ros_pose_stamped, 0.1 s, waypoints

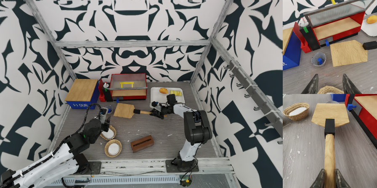R 336 -132 90, 13 85 -52, 99 -15 0, 19. L 254 167 199, 89 -19 -40, -28 -94 -17, 41. Camera -120 -47 884, 63 -1 -78, -2 -100 0
right_pose: {position: {x: 0.3356, y: -0.1317, z: 0.0901}, orientation: {x: -0.661, y: -0.567, z: -0.373, w: 0.320}}
right_gripper: {position: 0.0189}
left_pose: {position: {x: 0.2543, y: 0.1666, z: 0.1994}, orientation: {x: 0.821, y: -0.167, z: 0.547, w: 0.006}}
left_gripper: {position: 0.0408}

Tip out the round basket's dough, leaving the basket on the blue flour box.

right_pose: {position: {x: 0.3340, y: -0.1331, z: 0.0875}, orientation: {x: -0.667, y: -0.567, z: -0.370, w: 0.312}}
right_gripper: {position: 0.0000}
left_pose: {position: {x: 0.2119, y: 0.1621, z: 0.1503}, orientation: {x: 0.852, y: -0.188, z: 0.488, w: -0.034}}
left_gripper: {position: 0.0417}
